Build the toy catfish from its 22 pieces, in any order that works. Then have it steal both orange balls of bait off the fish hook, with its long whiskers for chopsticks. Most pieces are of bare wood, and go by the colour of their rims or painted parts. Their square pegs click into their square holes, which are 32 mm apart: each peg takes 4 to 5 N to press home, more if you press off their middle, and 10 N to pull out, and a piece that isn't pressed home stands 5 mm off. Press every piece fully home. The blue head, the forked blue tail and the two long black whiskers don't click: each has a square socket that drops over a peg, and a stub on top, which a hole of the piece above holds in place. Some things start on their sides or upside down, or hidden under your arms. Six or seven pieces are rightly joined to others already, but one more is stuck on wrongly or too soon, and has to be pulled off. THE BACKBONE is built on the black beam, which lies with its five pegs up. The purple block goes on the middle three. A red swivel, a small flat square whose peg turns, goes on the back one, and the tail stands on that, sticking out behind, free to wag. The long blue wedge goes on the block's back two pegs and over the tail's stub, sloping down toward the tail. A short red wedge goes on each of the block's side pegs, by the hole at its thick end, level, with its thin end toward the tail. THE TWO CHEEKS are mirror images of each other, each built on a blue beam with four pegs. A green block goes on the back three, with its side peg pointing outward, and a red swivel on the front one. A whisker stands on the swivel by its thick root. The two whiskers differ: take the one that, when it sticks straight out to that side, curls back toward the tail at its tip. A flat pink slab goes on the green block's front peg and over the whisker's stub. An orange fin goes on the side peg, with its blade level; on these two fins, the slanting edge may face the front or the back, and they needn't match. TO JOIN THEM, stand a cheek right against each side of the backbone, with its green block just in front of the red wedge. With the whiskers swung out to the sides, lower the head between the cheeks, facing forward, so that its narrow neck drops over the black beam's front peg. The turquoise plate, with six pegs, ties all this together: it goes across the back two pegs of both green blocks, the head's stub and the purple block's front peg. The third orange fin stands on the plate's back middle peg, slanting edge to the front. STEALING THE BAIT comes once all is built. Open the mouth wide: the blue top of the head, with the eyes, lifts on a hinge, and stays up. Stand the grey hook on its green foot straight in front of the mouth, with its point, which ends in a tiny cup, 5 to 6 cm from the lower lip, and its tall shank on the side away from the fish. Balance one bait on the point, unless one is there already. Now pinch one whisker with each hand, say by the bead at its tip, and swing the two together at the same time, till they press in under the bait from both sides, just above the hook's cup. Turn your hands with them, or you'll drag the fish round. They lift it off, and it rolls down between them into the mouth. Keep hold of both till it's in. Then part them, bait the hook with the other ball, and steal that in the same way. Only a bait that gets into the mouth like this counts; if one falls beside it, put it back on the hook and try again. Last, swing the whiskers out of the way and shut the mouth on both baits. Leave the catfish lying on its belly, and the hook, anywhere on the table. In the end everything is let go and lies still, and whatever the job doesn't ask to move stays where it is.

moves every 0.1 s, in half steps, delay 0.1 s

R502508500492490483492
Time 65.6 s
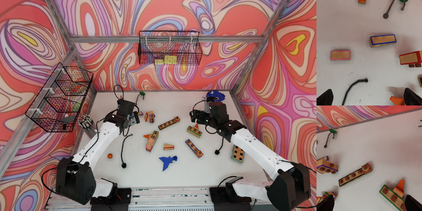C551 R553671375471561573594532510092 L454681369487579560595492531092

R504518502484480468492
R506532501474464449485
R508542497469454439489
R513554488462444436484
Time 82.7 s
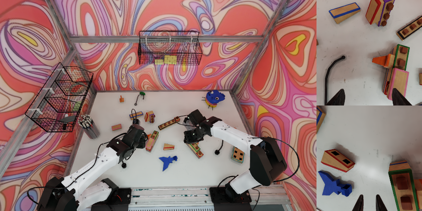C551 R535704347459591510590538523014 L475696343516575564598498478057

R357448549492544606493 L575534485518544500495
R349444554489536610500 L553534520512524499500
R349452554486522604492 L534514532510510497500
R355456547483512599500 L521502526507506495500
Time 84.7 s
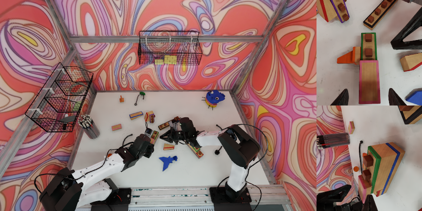C551 R501705356410543513542591492000 L485703343528571564591500459052

R495482505504500504500
R496484504
R496484504
R496484504
R496484504
R496484504
R496484504
R496486504
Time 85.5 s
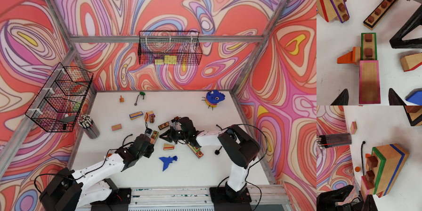C551 R500704356410542513541591492000 L485703343529571564591500459052

R498488502
R498490500
R500492500
R500492500
R500492500
R500492500
R500492500
R500492500
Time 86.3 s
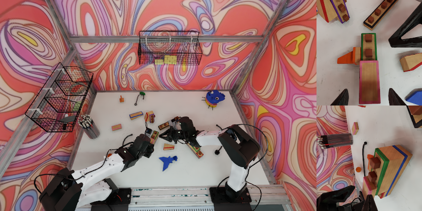C551 R500703357410541514541591493000 L485703343529571564591500459052

R500496500
hold
hold
hold
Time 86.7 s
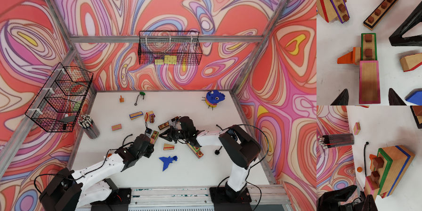C551 R500702357410541514540591494000 L485703343529571564591500459052

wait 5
R483502506502500502500 L508510513502500500500
R467504512504500502500 L515520524
R467504514 L515522522
R470520516 L515524522502500500500
R477534513498506496500 L515516524
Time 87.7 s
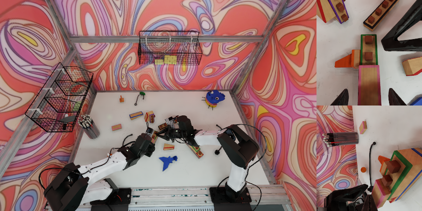C551 R495699357408537514538593498000 L486706345528571564591501459052

R477540513497506494500 L513518525
R479536511498504496500 L511518521
R483530512498504496500 L512514519
R487528514498504496500 L512510517
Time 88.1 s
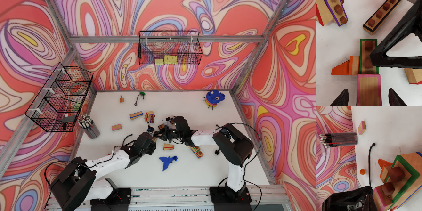C551 R491702358408538514538592498000 L488708348528570565592500460052

R495530509495504495500 L507510511
R502536502495504495500 L505508505
R506540499493504493500 L502508502
R508540499493504493500 L500510500
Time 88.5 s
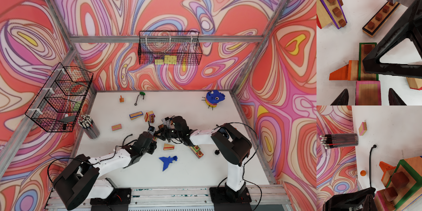C551 R490702358408537514538593498000 L489708350529569566592500460052

R508540497493504493500 L500514498
R508540497493504493500 L498514498
R508540497493504493500 L498514496
R508540497493504493500 L498516496
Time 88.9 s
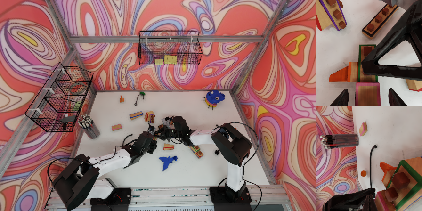C551 R490701359408537515537593497000 L489708350530569566591500460052

R508540497493504493500 L498516496
R508540497495502493500 L498516496
R510542497495502493500 L498516496
R510542497495502493500 L498516496
R510542497493502493500 L498514496
R510542497493502491500 L498510496
R510542497493502491500 L498506496
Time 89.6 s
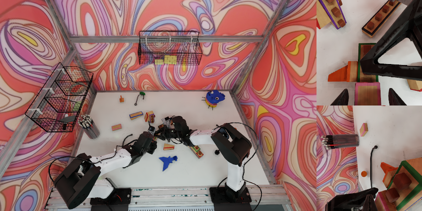C551 R490701359408537515537593498000 L489709350529570566591500459052

R510542497493502491500 L498504496
R510542497493502491500 L498504496
R510542497493502491500 L498506496
R510538497495502493500 L498504496
R508528497495502495500 L498504496
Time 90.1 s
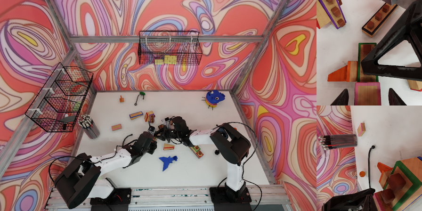C551 R490705358409540514539592495000 L489709350529570566591500459052

R506516497 L498506496
R504508500 L498504496
R504506500 L498506496
R504506500 L498506496
R504506500 L498506496
R504506500 L498506496
R504506500 L498506496
R504506500 L498506496
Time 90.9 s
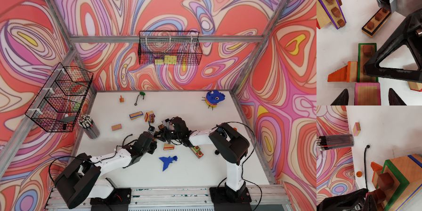C551 R491706358410540514540592495000 L489709350529570566591500459052

R502504502 L498504496
L498504498
hold
hold
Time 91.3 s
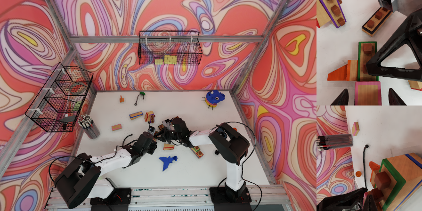C551 R491706358410541514540591494000 L489709350529570565591500459052

L500502498500500500460
L500500498500500500460
L500500500500500500465
L500500498498500500471
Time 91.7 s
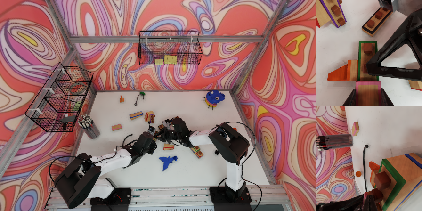C551 R491707358410541514540591494000 L489709350529570566591500459030

L500500498500500500471
L500500498500500500471
R515540488490502487500
R530580478479504474500
R546616462468506464500
R564652448456508451500
R572662441454510447500 L507480509505498495490
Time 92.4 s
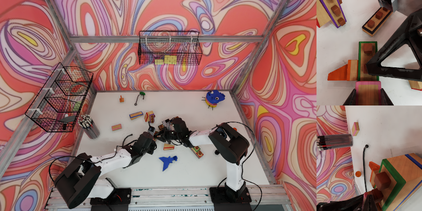C551 R491707358410541514540591495000 L489709350529569566591500460030

R579674434449510444500 L514458520513498490490
R586688428444510438500 L522436530520498484490
R595700420440512433500 L529416541528496479490
R604712411435512429500 L534394548533496474490
R614724404433514423500 L539370558541496469490
R621732399428514420500 L544348563548494464490
R628744390426514414500 L549324571553494458490
R639754383421514409500 L551300579561494453490
R646760374418516405500 L556278584568492448490
R649756376418516405500 L556278582566492448490
R646756374419514407500 L554284582566492448490
R500500500500500500500 L500500500500500500490
R500500500500500500500 L500500500500500500490
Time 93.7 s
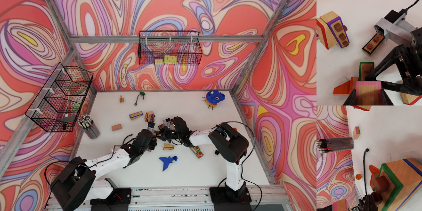C551 R492707360410540517539592496000 L494693357536552577592495460030

L484544480485500512490
R502508498 L495512495495500505490
R502510498 L502496502
R502508498 L502496502
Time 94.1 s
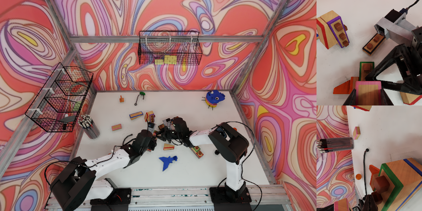C551 R492707360410540517539592496000 L491700354533559573592498460030

R502508498 L502496502
R502508498 L502496502
R502508498 L502496502
R502508498498500496514 L502496502
R502508498498500496505 L502496502
R504510496 L502496502
R505516495495502495500 L502496502
R504510496498500496505 L502496502
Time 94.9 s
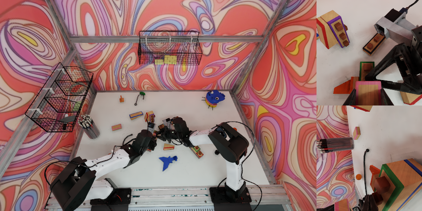C551 R492706360410540517539592496001 L491700354533559573592498460030

R504510496498500496505 L502494502
R504510496498500496505 L502494502
R521490491498500498505 L502494502
R541472489500500500505 L502494504
R576464479511498487505 L502494504
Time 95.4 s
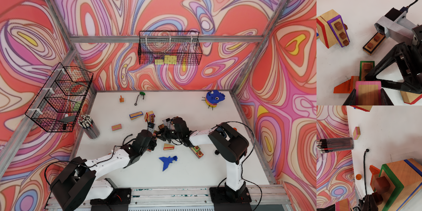C551 R493706359410540517540592495001 L491700354533560573592498460030

R606456474524496477505 L504494504
R624444473544486461505 L502494504
R633446470556478447505 L502494504
R641462469561470433509 L502494504
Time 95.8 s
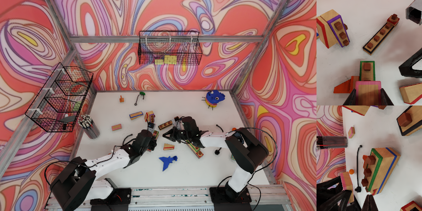C551 R510699357416550523553584510001 L491700354533560573592498460030

R649480466557464423509 L504494504
R658504459546456414515 L504494504
R662508455540450411511 L502494504
R663506451530440412518 L502492504
